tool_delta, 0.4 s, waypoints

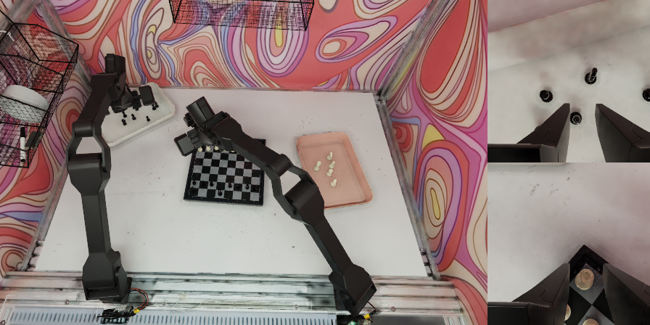R -132 772 565, -37 75 55, 83 -1 56, 23. L -391 780 691, -16 87 46, 94 0 33, 18. Camera 848, 1 86 51, 100 -2 0

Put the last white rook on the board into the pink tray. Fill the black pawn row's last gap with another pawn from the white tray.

R501499499500500500501 L477548487496494507501
